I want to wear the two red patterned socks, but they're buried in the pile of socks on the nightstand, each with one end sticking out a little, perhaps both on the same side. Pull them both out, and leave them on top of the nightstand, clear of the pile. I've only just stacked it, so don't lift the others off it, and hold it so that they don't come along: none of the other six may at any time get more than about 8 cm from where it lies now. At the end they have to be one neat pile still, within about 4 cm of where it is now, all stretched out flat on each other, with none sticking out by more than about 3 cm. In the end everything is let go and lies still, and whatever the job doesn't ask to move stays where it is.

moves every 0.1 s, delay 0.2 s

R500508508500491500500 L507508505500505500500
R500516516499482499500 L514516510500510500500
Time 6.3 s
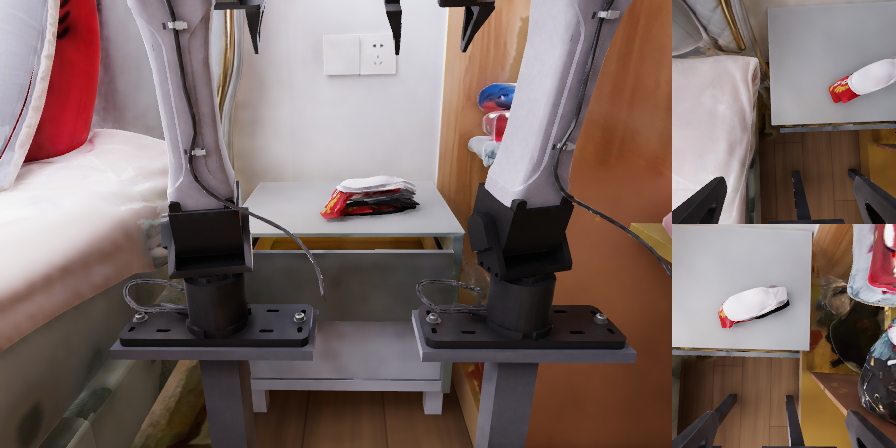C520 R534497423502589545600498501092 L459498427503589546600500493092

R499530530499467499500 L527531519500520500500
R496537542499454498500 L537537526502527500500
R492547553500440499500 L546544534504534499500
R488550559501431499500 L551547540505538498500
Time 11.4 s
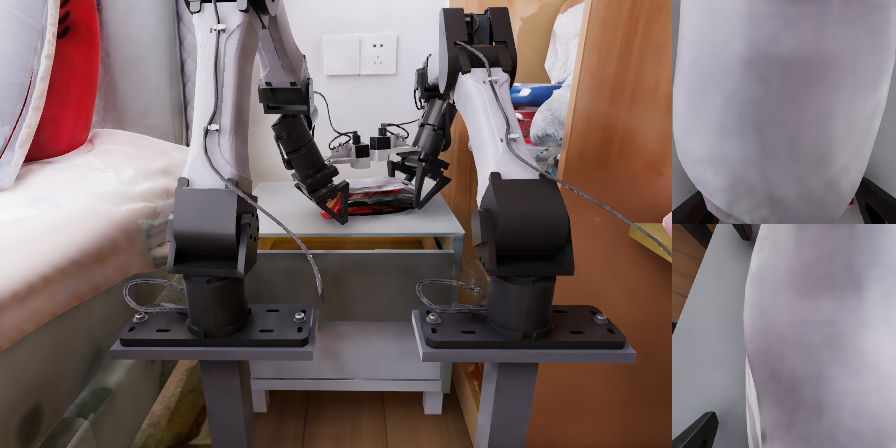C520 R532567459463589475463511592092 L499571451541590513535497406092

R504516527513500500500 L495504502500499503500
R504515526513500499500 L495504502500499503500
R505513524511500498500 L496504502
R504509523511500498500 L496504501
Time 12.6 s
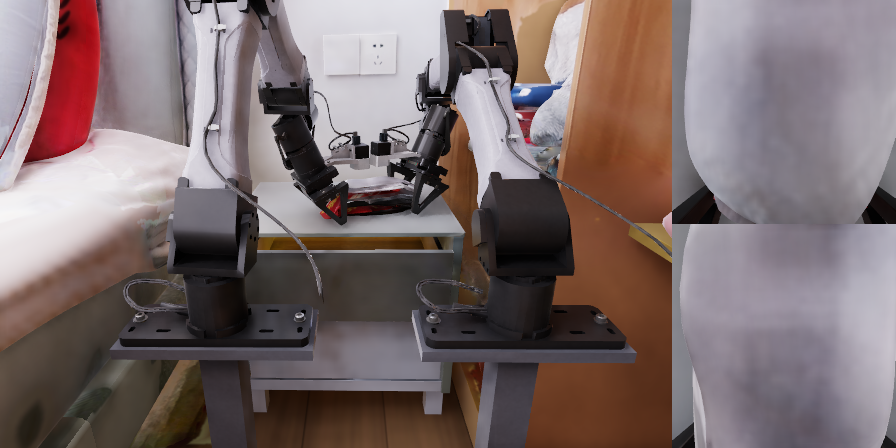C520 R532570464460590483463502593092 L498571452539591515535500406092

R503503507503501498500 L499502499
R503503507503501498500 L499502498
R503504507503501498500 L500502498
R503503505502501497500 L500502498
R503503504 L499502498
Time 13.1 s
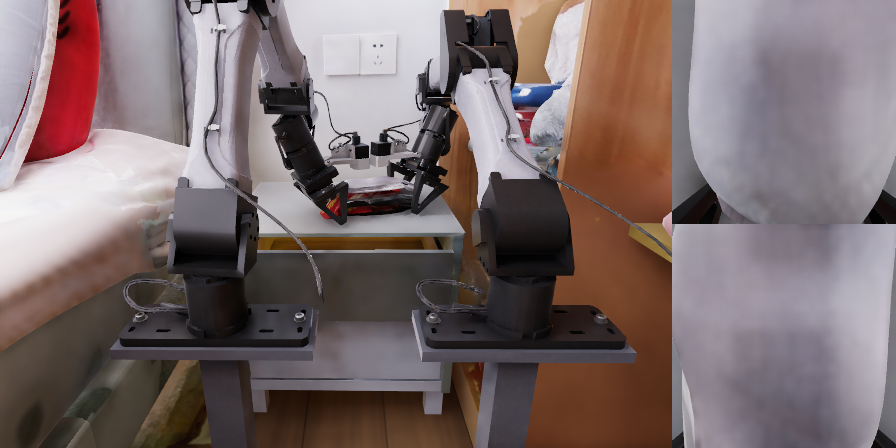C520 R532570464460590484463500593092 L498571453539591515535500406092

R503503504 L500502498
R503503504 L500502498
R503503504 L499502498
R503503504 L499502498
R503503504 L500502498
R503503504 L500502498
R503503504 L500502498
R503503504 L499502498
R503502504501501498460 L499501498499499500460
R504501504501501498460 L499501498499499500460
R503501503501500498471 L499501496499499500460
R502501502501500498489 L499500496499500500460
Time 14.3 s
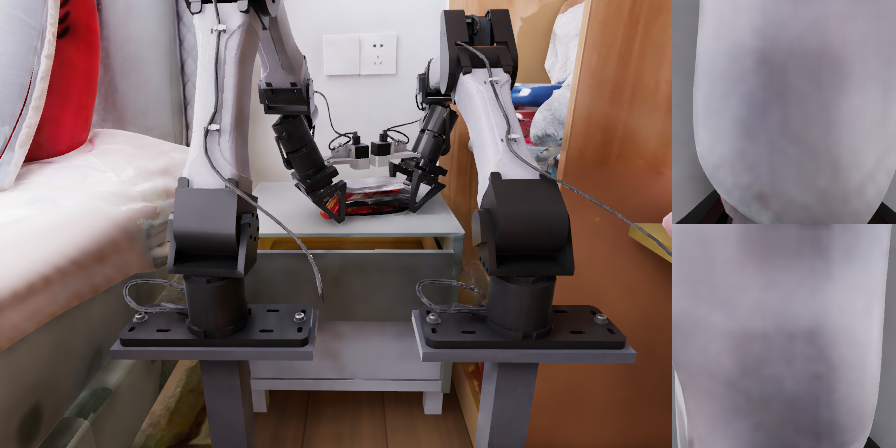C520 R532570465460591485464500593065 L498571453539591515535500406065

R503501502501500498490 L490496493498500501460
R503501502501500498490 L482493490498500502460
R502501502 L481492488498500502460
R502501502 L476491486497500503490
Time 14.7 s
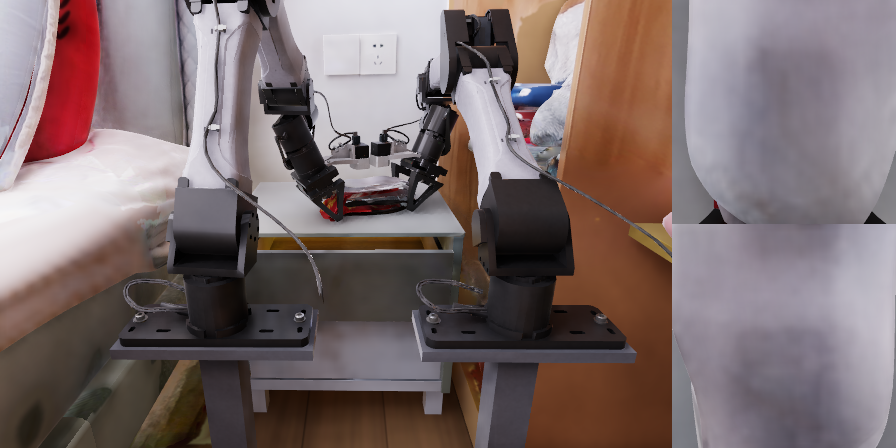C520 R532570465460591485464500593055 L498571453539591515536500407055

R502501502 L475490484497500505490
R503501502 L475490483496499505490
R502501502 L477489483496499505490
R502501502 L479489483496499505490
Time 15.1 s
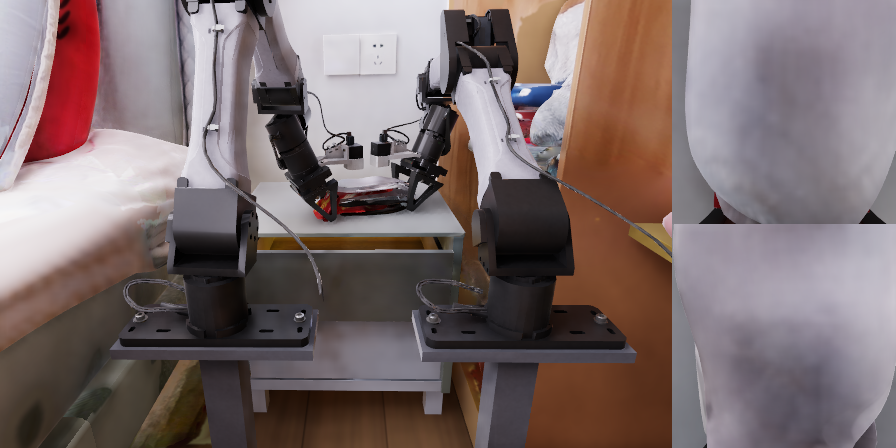C520 R532570465460591485464500593055 L495571453538591515535500406055

R502501502 L480488483497499505490
R502501502 L481487483497499505490
R502501502 L481487483497499505490
R502501502 L484487484497500503490
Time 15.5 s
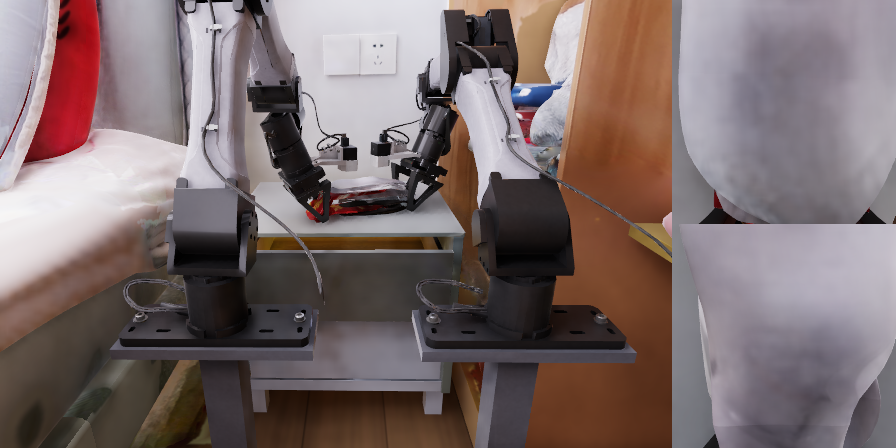C520 R532570465460591485464500593055 L491571452535593513535500406055

R502501502 L488487485498500502490
R502501502 L490487486
R503501502 L491487487
R503501502 L492487487
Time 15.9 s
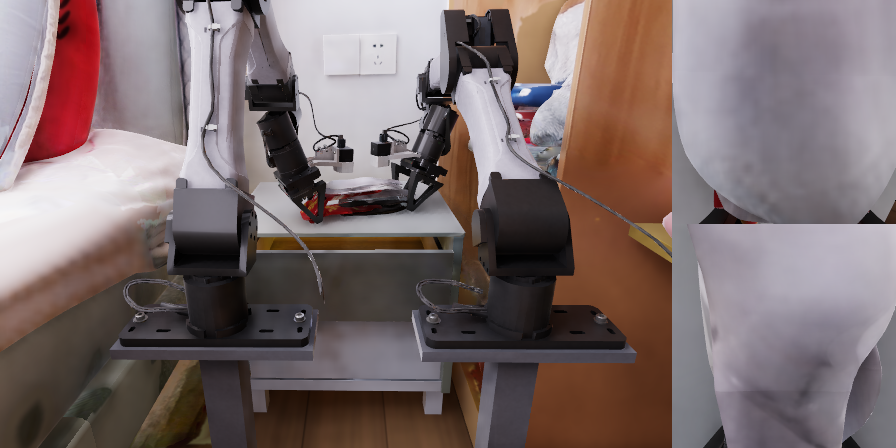C520 R532570465460591485464500593055 L489571451533594512535500406055

R502501502 L492487487
R502501502 L494487489
R503501502 L499488496
R503501502 L504488502503501498490
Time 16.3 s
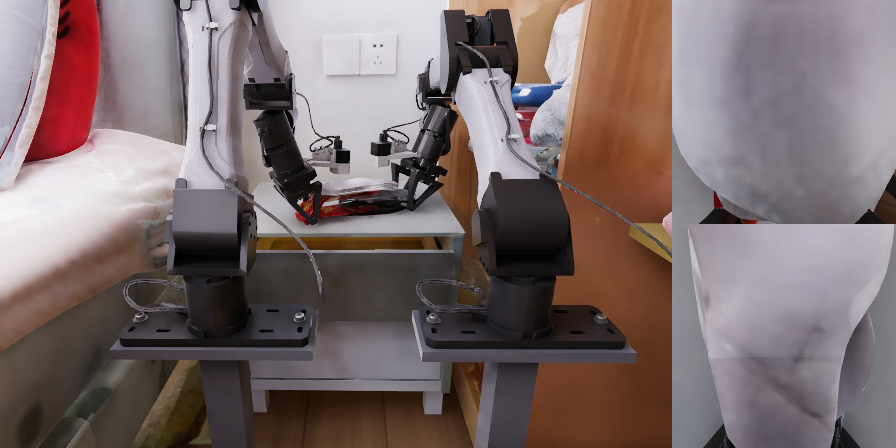C520 R532570465460591485464500593055 L486571448530595510536498407055

R502501502 L505491506503501498490
R502501502 L505494506503501498490
R502501502 L505496505502501498490
R503501502 L505496505502501498490
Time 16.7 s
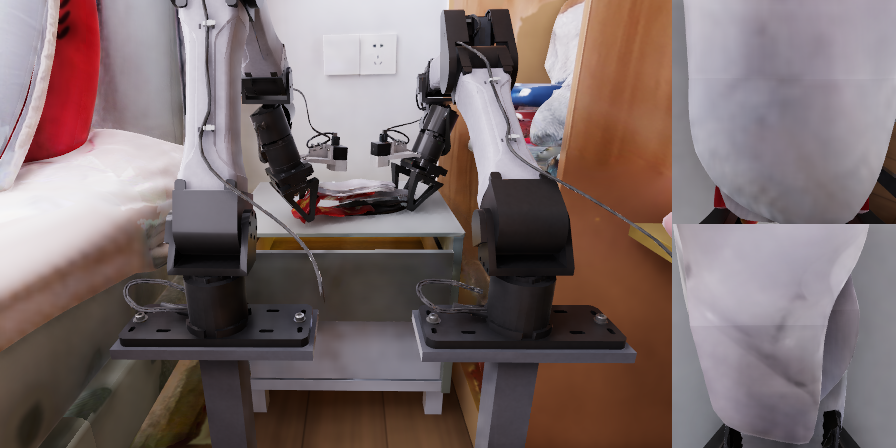C520 R532570465460591485464500593055 L485569446529595509536498407055

R503501502 L505496505502500498490
R502501502 L504496505
R502501502 L503496506
R503501502 L503496506
R502501502 L503497505
R502501502 L503498504
R502501502 L502499503
R503501502 L501499503
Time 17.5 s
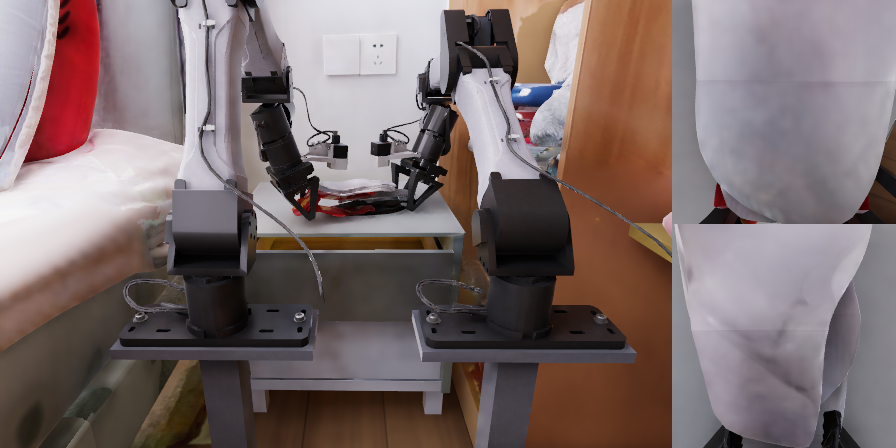C520 R532570465460591485464500593055 L485568447530595510536498407055

R503501502 L501499503
R502501502 L500499503
R502501502 L500499503
R502501502 L500500502
R502501502
R502501502
R503501502501500498523
R503501502501500498523
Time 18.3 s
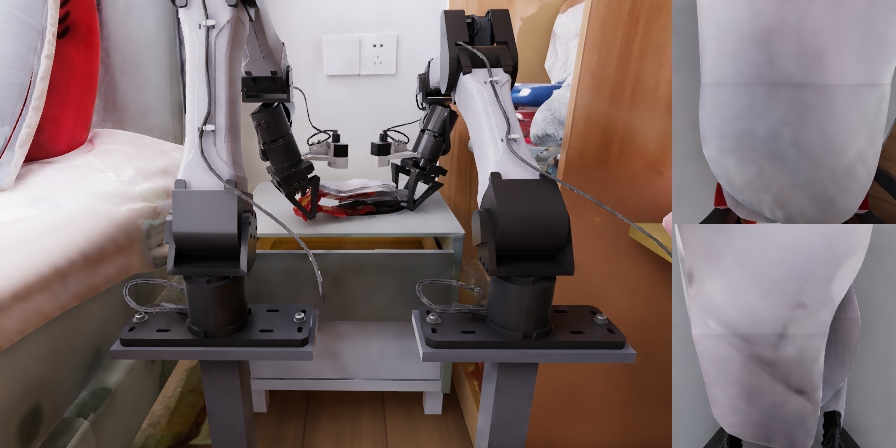C520 R532570465460591485464500593055 L486568447531595510536498407055

R503501501500499498517
R503502496498498498500
R503502496498498498500
R503502496498498498500
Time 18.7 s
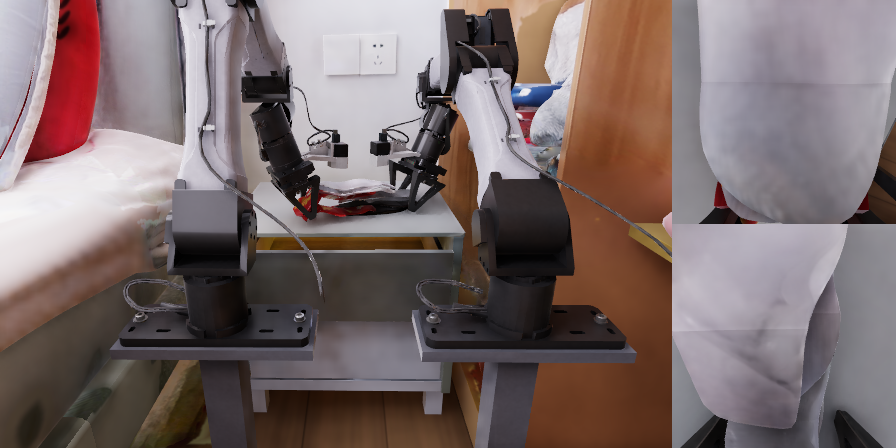C520 R532570467460591488466498594077 L486568447531595510536498407055

R496495493
R488488491498498500500
R482481488
R477475486
R471468483497499502500
R467462483498500504500
R473462486499500505500
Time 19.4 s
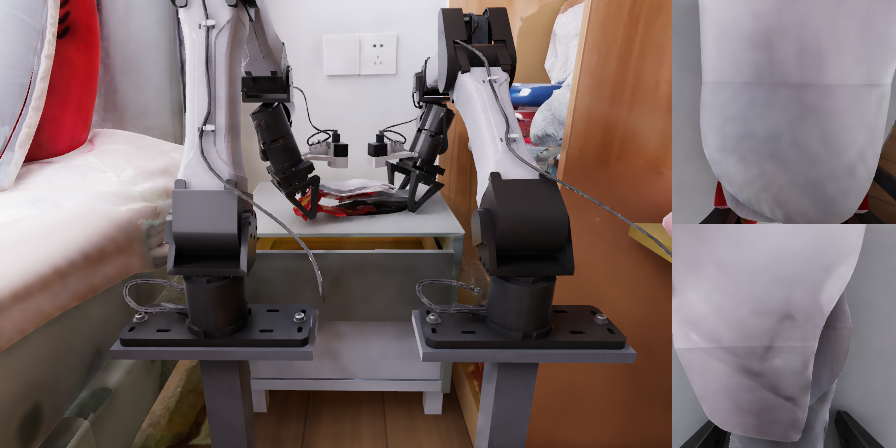C520 R531570465463592486464500593077 L486568447531594510536498407055

R480463488499501505500
R486464492500502505500
R489464492500502505500
R489464492501501505500
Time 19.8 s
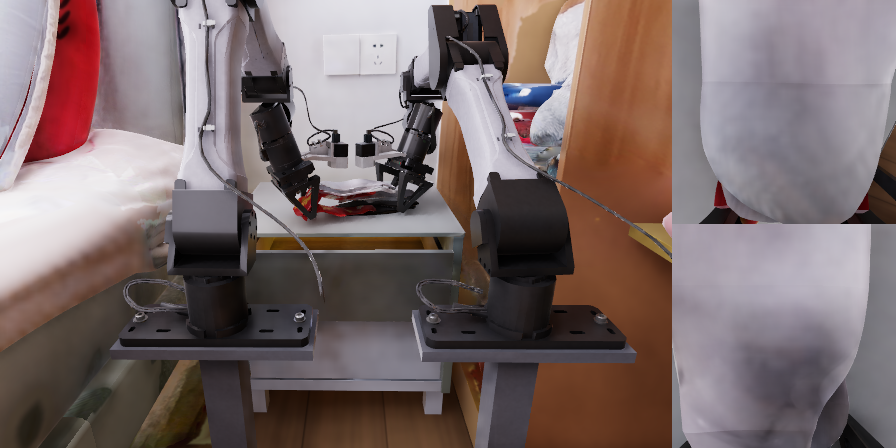C520 R526570463464592484463502593077 L486568447531594510536498407055

R489464492501501505500
R489466493501501505500
R489473494500501505500
R491485495499500505500
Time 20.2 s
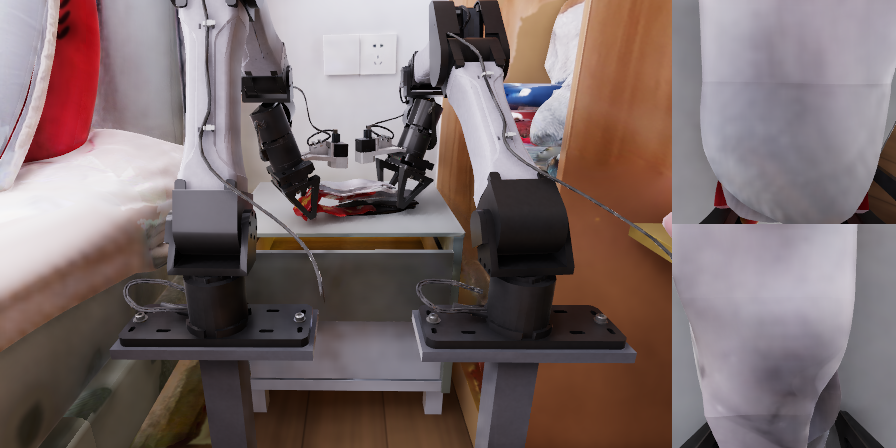C520 R525566463464592484464502593077 L486568447531594510536498407055

R494496497499500503500
R498500501
R500501502
R500501502
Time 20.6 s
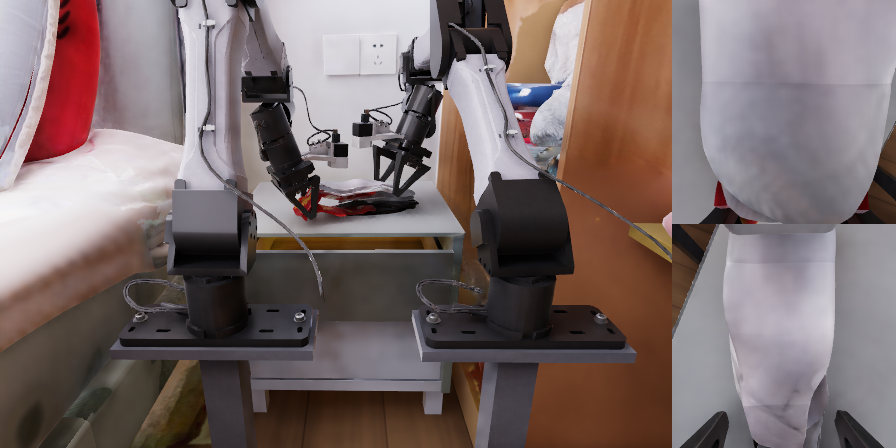C520 R523560461460590484464501593077 L486568447531594510536498407055

R500501502
R501501502
R501501502
R501501502
R501501502
R501501502
R501501502
R501501502501500500460
R501501502501500500460
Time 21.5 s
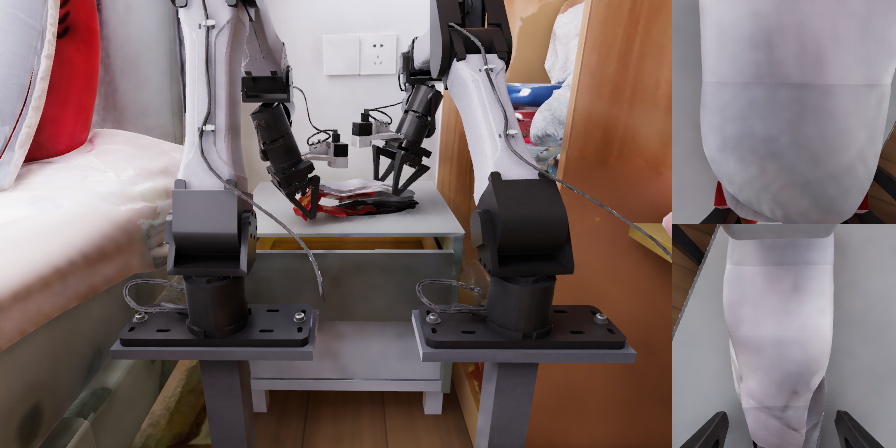C520 R523560461460590484464501593077 L486568447531594510536498407055

R501501502501500500466
R501501502501500500471
R501501502501500500471
R500501502501500500471
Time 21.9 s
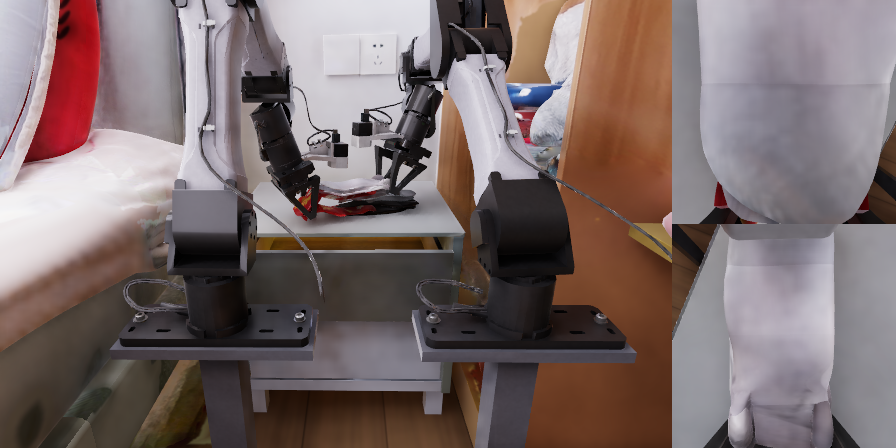C520 R523560461460590484464501593055 L486568447531594510536498407055

R500501502
hold
R510501505501500497490
R518502507502500495490
R523502509503500493490
R521504506502500493490
R523506506501500492490
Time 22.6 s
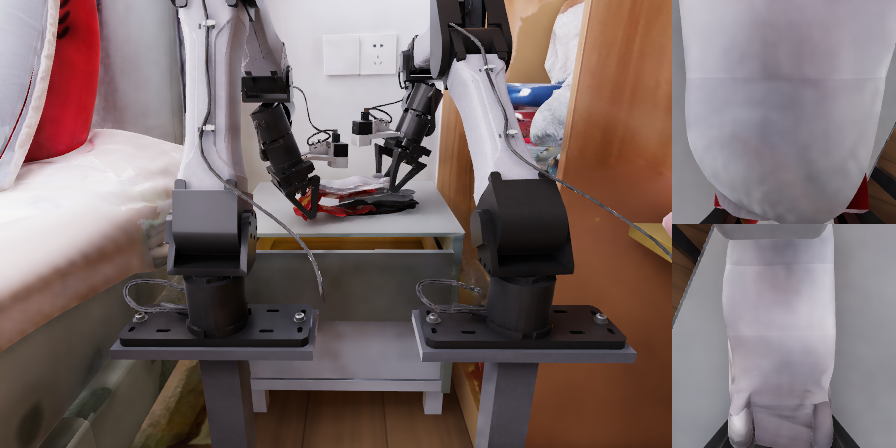C520 R523560462460591486464499593055 L486568447531594511536499407055

R521505506501499492490
R520505506501498492490
R520508504500499493490
R519511501498499493490
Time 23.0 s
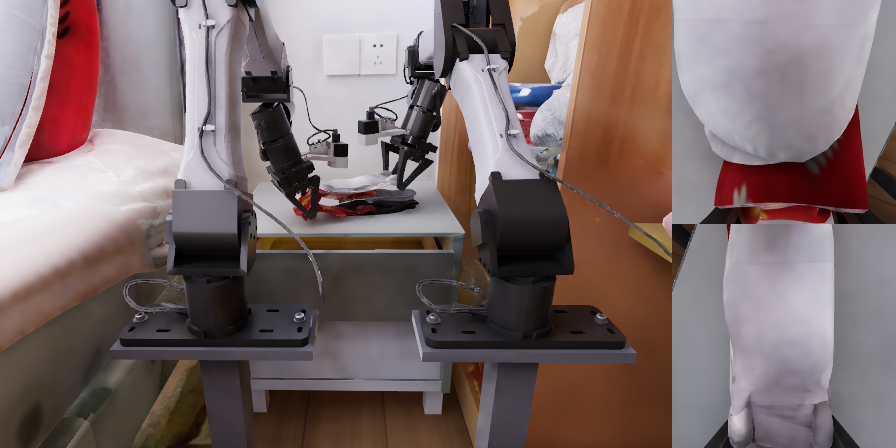C520 R527558465464593490465497594055 L486568447531594511536499407055

R519512500497499494490
R519512501498499494490
R517513499496499494490
R514515496495499495490
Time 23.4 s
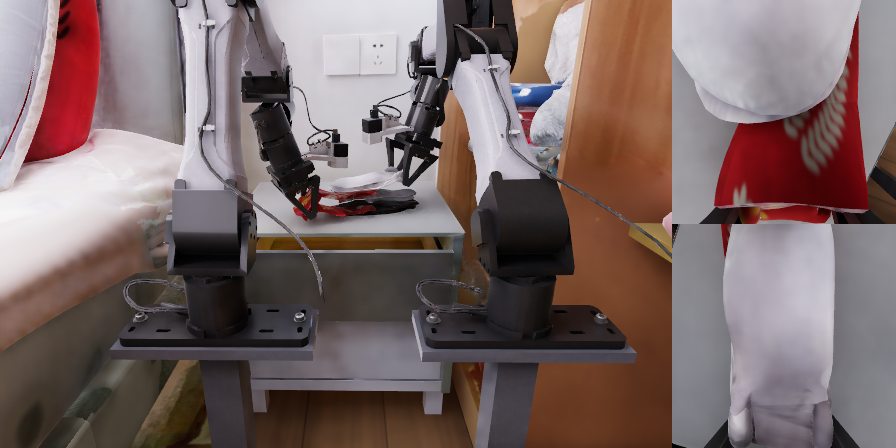C520 R530557467467594493465495594055 L486568447531594511536499407055

R511515495495499496490
R509515493494499496490
R509514493494499497490
R509515493494499497490
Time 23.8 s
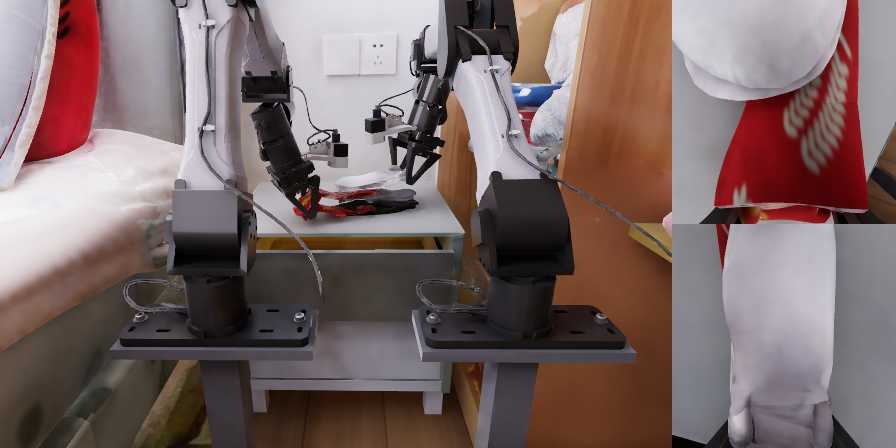C520 R532557468469595494465494593055 L486568447531594511536499407055

R508512493495499497490
R506507494496499498490
R503502496
R500500498
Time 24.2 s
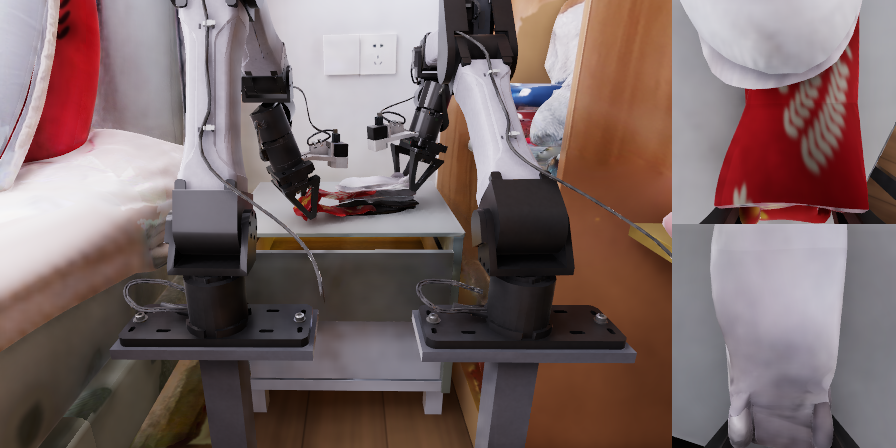C520 R534561467471595491464498593055 L486568447531594511536499407055

hold
hold
hold
hold
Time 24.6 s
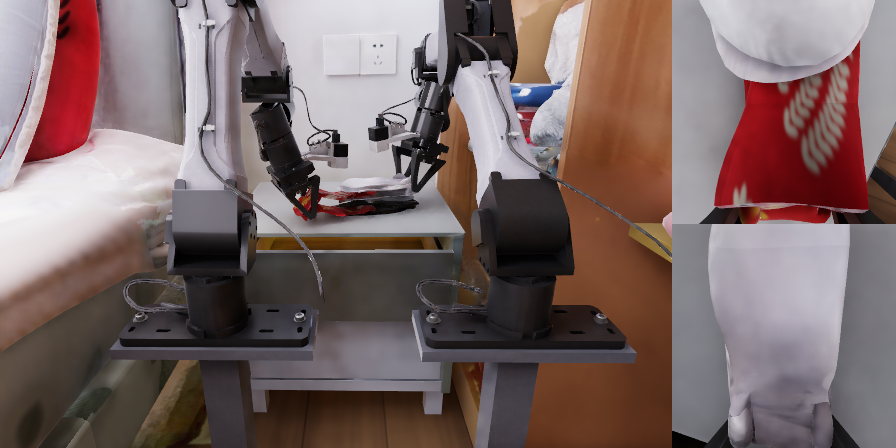C520 R534561466472595489464500593055 L486568447531594511536499407055

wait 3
R499500500500500500518
R499500500500500500518
R499500500500500500516
hold
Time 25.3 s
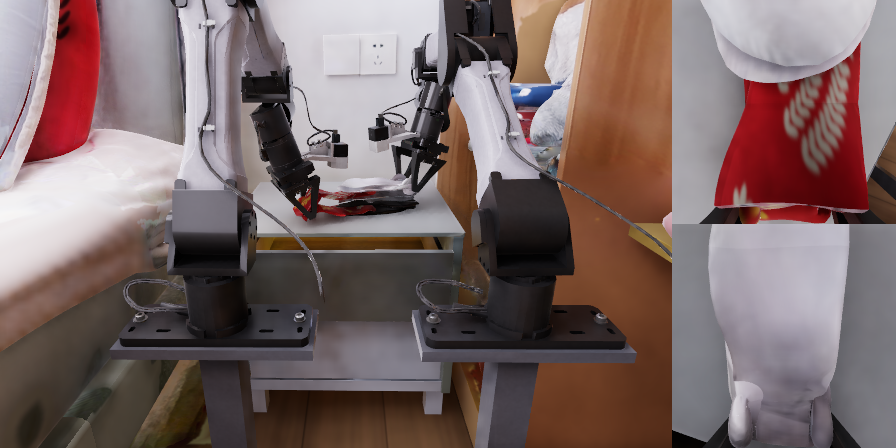C520 R534561466472595489464500593063 L486568447531595511536499407055

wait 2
R499506500
R498511500
R498514500501500499500
R498516501
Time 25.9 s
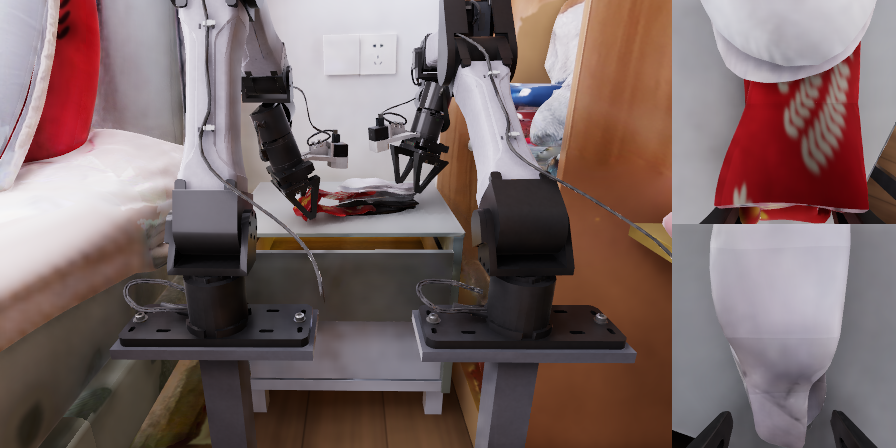C520 R534561466472595488464501593071 L486568447531595511536499407055

R499514504503501499500
R500511507504501499500
R499511507504501498500
R499510507504501498500
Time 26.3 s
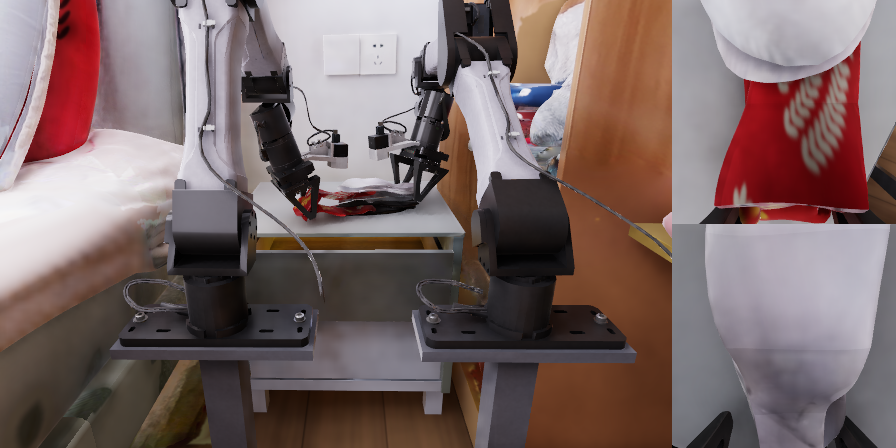C520 R534565464472595486464503593071 L486568447531595511536499407055

R499509505504501498500
R498507505504501499500
R498504505504501499500
R498500507504501499500
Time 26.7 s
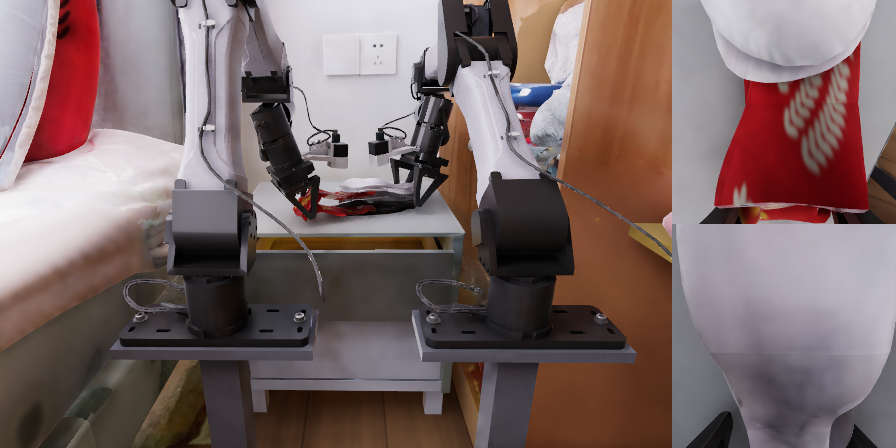C520 R535568464472595486464503593071 L486568447531595511536499407055

R498498506504501499500
R498498506504501499500
R498498504503501499500
R498496504
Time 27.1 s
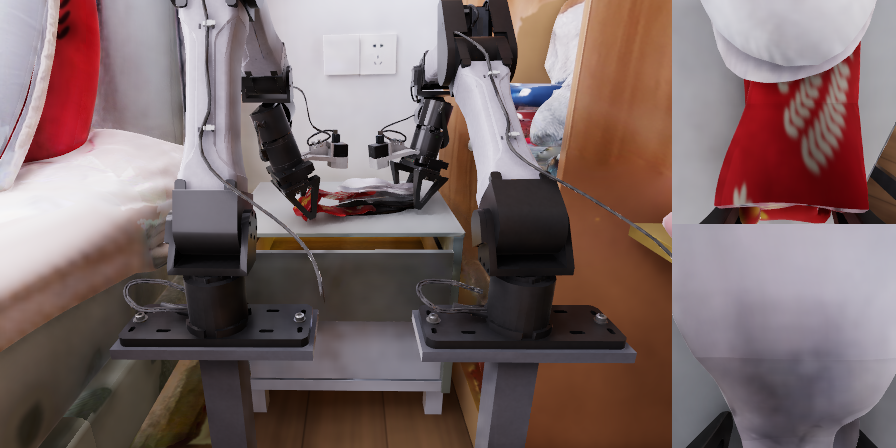C520 R535569465473595487464502593071 L486568447531595511536499407055

R499494503
R500494502
R500494502
R500494501
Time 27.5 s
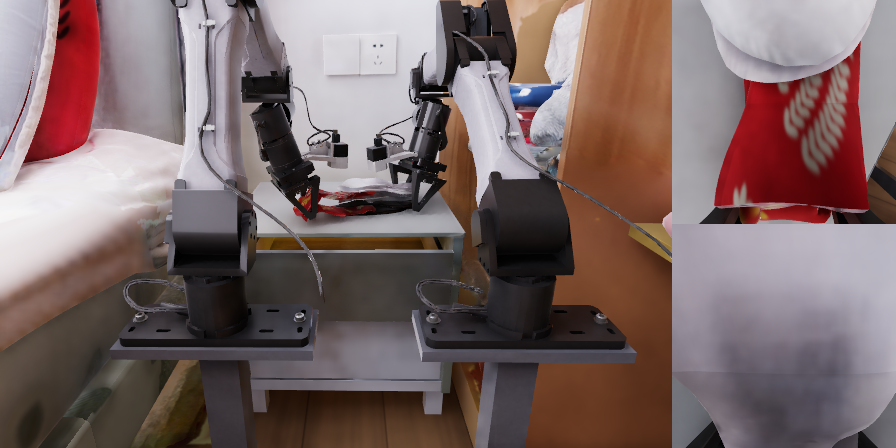C520 R534570465473596488465502593071 L486568447531595511536499407055

R500494501
R500495501
R500497500
hold
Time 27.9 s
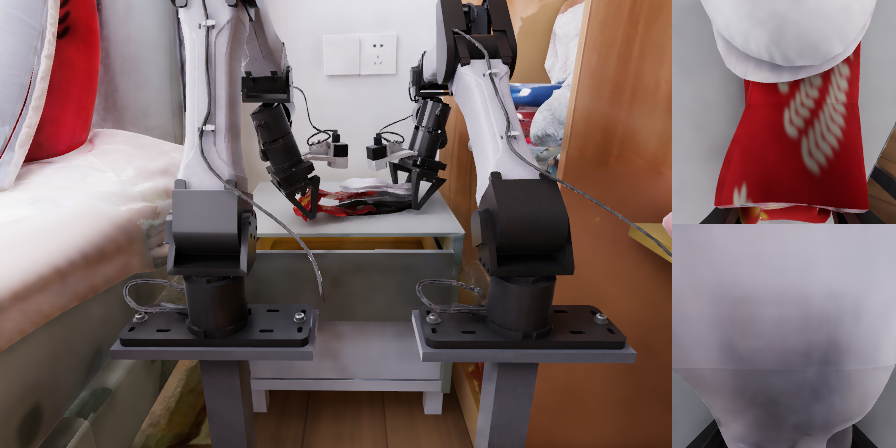C520 R534569466473596489465501594071 L486568447531595511536499407055

hold
hold
R500499500500500500471
R500498499500500500471
R500498499500500500484 L490500496499500502490
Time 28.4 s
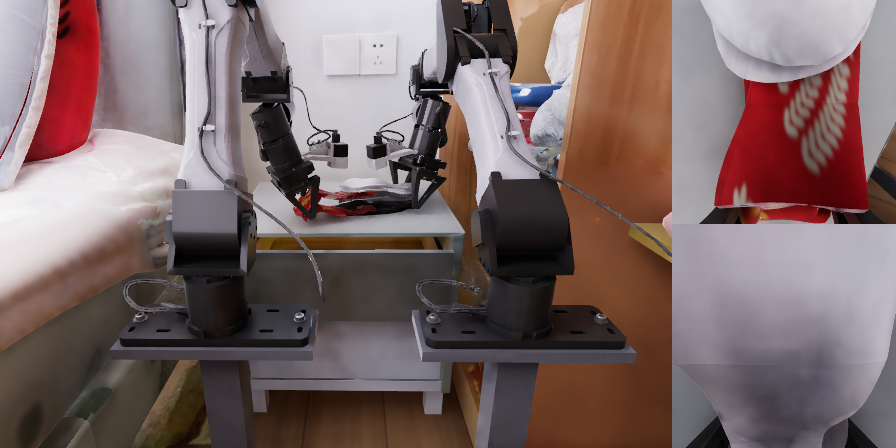C520 R534569466473596490465500594065 L486568447531595511536499407055

R500498499500500500489 L482500493498500504490
R500498500500500500489 L476499492498500506490
R500499499500500500489 L478499492498501506490
L479499490497501506490
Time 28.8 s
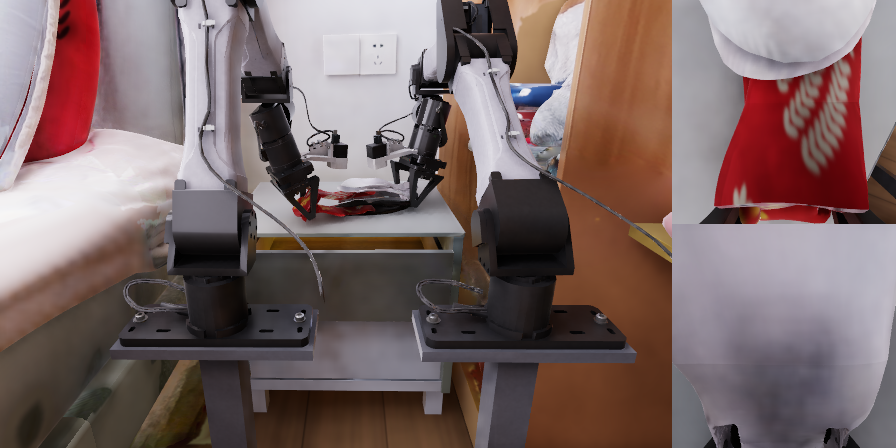C520 R534569466473596490465500594055 L485568447530595511536499407055

L481500488496501505490
L481500487496501505490
L481500487496500505490
L482500488496500505490
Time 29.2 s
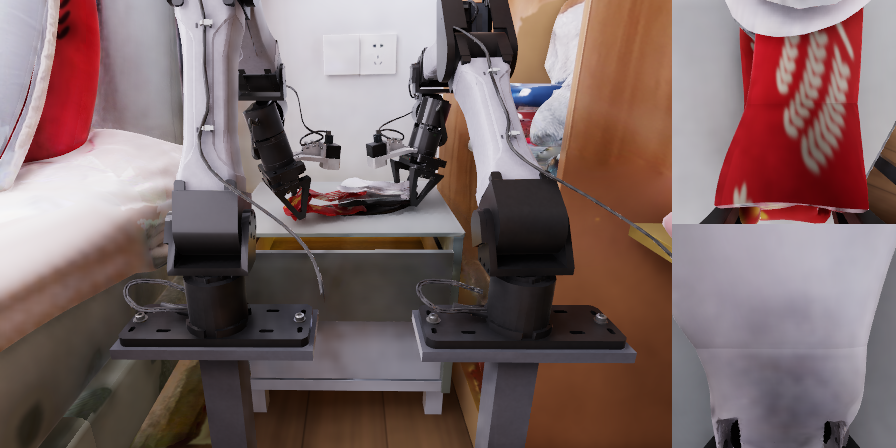C520 R534568466473596490465500594055 L480568447526596511536501407055

L483500488496501504490
L483501488495501504490
L485500488495501504490
L488500489496500503490
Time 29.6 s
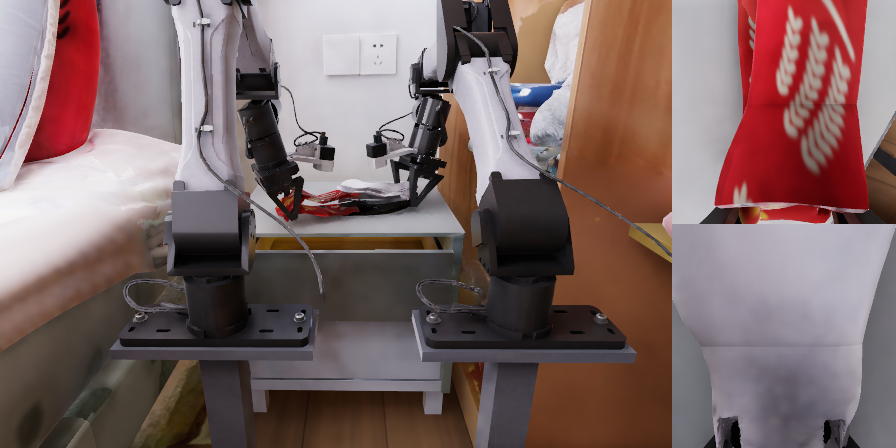C520 R534568466474596490465500594055 L477568446523597510536501407055

L491499491497500503490
L492499492497500502490
L493500492497500502490
L493500492497500501490
